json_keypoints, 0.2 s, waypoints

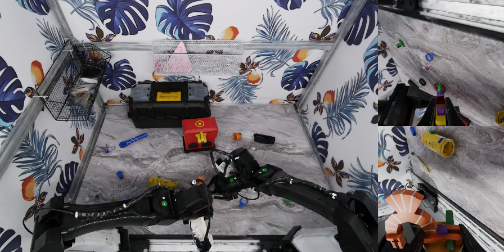R 168 -14 144, -12 79 -60, -2 -61 -80, 41. L 103 -9 161, 23 -56 -79, -8 80 -59, 13. Camera -122 54 900, 63 1 -78, 1 -100 0
{"right": {"points": [181.7, -108.8, 215.4, 168.3, 4.5, 167.6, 167.2, -32.1, 119.4]}, "left": {"points": [75.5, 59.1, 256.5, 101.6, 4.8, 151.4, 104.4, -21.8, 171.1]}}

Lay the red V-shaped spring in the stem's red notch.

{"right": {"points": [181.6, -109.0, 215.9, 168.2, -7.4, 152.7, 167.8, -19.4, 136.7]}, "left": {"points": [62.6, 60.3, 256.8, 100.2, 3.0, 157.8, 102.3, -12.8, 169.8]}}
